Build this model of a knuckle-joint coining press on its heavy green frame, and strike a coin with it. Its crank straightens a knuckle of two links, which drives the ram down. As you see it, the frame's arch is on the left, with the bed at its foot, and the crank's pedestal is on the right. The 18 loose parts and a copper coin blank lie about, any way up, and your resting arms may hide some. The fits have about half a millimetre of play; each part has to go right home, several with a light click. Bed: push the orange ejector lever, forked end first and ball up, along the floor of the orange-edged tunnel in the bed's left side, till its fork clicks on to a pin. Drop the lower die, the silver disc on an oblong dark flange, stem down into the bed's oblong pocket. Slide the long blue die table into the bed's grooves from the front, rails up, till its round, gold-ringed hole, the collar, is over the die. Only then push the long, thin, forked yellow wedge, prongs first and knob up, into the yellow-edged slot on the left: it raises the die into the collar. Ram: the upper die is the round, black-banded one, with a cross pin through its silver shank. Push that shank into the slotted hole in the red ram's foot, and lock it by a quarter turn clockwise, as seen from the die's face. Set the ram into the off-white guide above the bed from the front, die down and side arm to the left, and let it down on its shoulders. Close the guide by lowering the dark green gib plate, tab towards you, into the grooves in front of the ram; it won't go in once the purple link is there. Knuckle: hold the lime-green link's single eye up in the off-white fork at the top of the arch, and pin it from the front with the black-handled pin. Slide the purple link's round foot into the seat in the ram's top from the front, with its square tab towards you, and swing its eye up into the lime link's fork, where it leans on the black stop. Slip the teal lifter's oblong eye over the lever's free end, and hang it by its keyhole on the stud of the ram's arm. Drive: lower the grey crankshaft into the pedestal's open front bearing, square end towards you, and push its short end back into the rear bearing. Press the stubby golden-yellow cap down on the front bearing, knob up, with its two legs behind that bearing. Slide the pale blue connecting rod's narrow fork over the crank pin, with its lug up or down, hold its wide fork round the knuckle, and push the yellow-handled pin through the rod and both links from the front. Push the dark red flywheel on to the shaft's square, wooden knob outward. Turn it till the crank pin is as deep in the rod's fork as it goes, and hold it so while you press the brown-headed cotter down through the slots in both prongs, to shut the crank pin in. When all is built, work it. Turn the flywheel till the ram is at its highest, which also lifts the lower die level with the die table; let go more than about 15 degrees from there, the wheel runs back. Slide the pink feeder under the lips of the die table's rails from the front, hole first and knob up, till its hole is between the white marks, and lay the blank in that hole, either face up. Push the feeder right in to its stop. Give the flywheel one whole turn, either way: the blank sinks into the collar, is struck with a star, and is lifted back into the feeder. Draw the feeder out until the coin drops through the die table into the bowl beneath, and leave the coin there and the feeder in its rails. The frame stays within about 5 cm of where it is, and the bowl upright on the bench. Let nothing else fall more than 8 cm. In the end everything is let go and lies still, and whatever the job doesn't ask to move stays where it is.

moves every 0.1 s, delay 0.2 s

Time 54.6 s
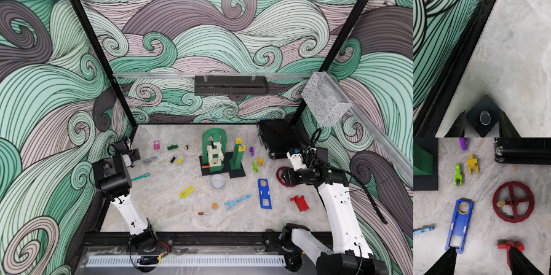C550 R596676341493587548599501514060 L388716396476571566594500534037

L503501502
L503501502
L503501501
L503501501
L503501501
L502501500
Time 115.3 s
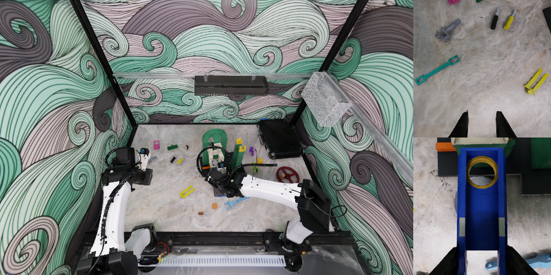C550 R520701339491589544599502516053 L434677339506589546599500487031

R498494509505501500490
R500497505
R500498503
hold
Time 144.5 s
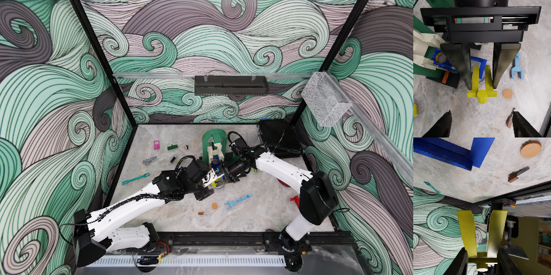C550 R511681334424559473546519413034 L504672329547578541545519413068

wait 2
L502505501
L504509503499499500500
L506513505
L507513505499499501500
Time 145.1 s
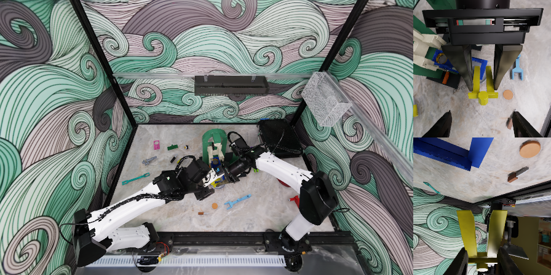C550 R512681334424559472546519413034 L505673329547578542545519413068

L506509504
L505506505
L504505505
L503505505
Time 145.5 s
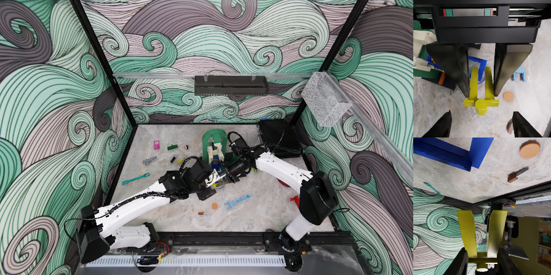C550 R512682334424559473546519413034 L507677331546579541546519413068

L503506505
L503506505
L503505504
L502504503
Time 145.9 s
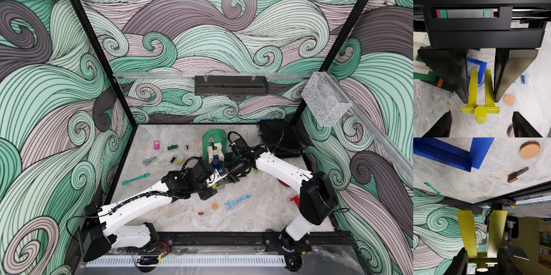C550 R512682334424559473546519413034 L508678332546579541546519413068

L501502503
L500501502
L499501502
L499502501
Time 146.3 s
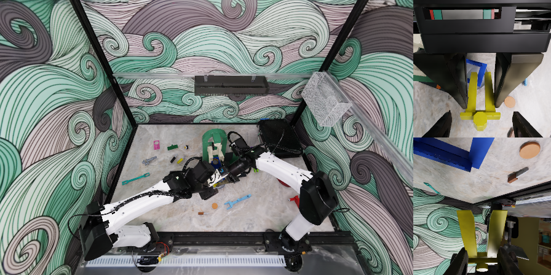C550 R512682334424559473546519413034 L509679332546578541546519413068

L499502501
hold
hold
hold
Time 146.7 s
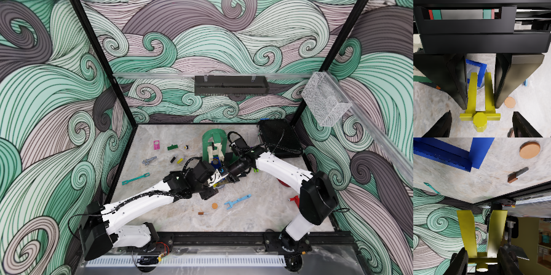C550 R512682334424559473546519413034 L509679332546578541546519413068

hold
L499500500499500500460
L499500500499500500460
L499500500500500500460
L500500500500500500460
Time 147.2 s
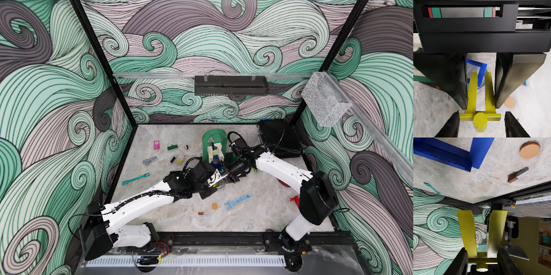C550 R512682334424559473546519413033 L508679332546578542546519413041

L500500500500500500460
L500500500499500500460
hold
hold
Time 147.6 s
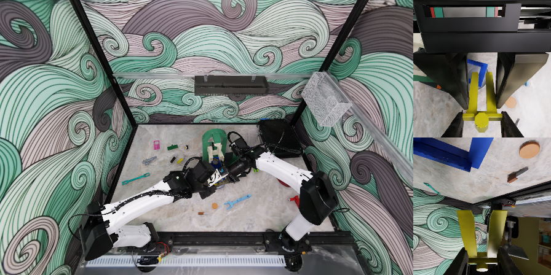C550 R512682334424559473546518413033 L508679332546578542546519413041

hold
hold
R500500500500500500523
R499500500500500500523
R499500500500500501521
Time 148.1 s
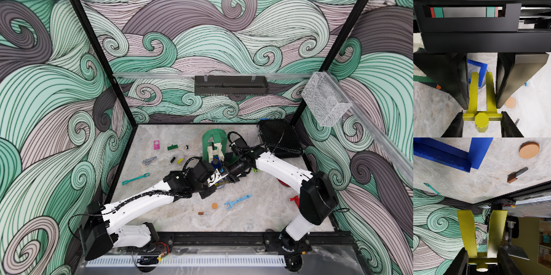C550 R512682334424559473546518413034 L509680332546578541546518413041

L500498499
L500496499
L501496500
L501496500
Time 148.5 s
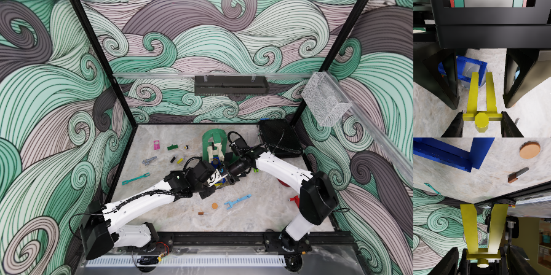C550 R512682334424559473546519413055 L508681332545579540546518413041

R502500499 L501496500
R504499499 L501496500
R507497500 L501496500
R509494500 L501496500
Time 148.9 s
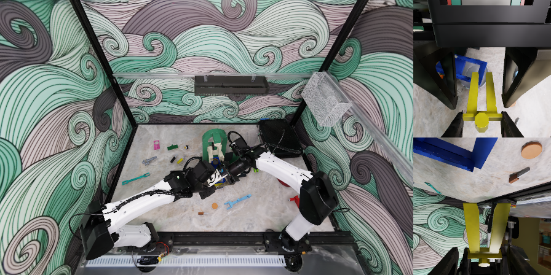C550 R512681335424559474545519413055 L508681332545580540546518413041

R512491500 L501496500
R513487500 L501496500
R515484500 L500497500
R517483499
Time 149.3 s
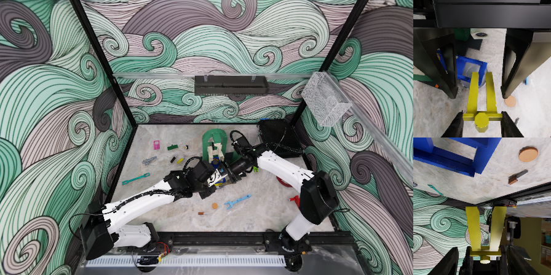C550 R515680337424559475544519412055 L508680332546579541546518413041

R517485498
R515486496499497500500
R510490494499497500500
R506494493499497500500
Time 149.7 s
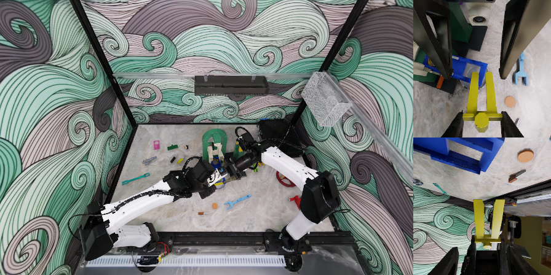C550 R519676339423559475543519412055 L508679332546579541546518413041

R503497492
R502497494
R501496495
R501496495
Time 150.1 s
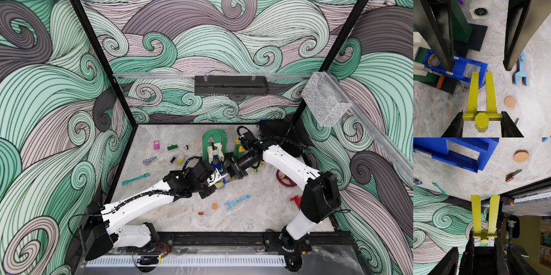C550 R520676338424560474545519413055 L508679332546579541546518413041

R501496496
R500497498
R500497499
R500498500
